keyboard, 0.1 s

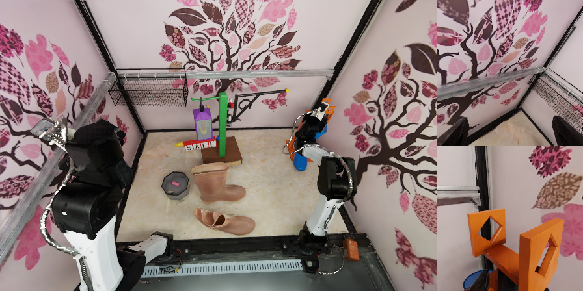R 524 575 686, 72 -16 67, 68 0 -73, 37. L -335 327 297, -74 11 66, 59 -37 72, 88. Camera 911, 0 77 64, 100 0 0

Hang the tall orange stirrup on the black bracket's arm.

R> x37
